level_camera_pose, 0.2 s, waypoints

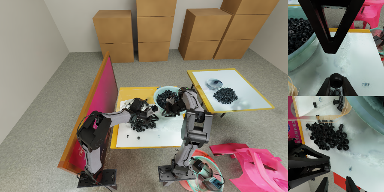R 139 688 455, -59 81 3, 81 59 1, 28. L 83 718 443, 87 49 6, 8 0 -100, 19. Camera 831, 0 74 68, 100 0 0
R535672364441581503581559501028 L521680361587549506508500400019

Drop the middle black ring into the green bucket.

R532672363436577504577564503028 L524679362591540506507499400015
